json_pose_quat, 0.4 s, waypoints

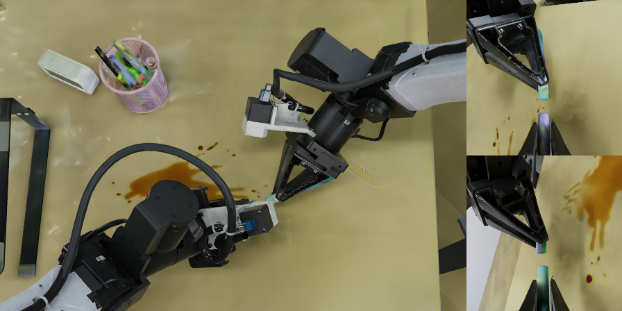R 167 -57 74, -45 80 -40, 64 -2 -77, 12. L 160 5 78, 17 -73 -66, -95 6 -31, 12. Camera 5 2 873, 28 -1 -96, -32 -94 -8
{"right": {"position": [0.167, -0.057, 0.074], "rotation": [0.548, -0.715, -0.433, -0.020], "gripper": 0.012}, "left": {"position": [0.160, 0.005, 0.078], "rotation": [0.180, 0.580, -0.704, 0.370], "gripper": 0.012}}

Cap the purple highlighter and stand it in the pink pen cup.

{"right": {"rotation": [0.551, -0.714, -0.432, -0.022], "gripper": 0.000}, "left": {"position": [0.161, 0.005, 0.076], "rotation": [0.178, 0.582, -0.702, 0.371], "gripper": 0.000}}
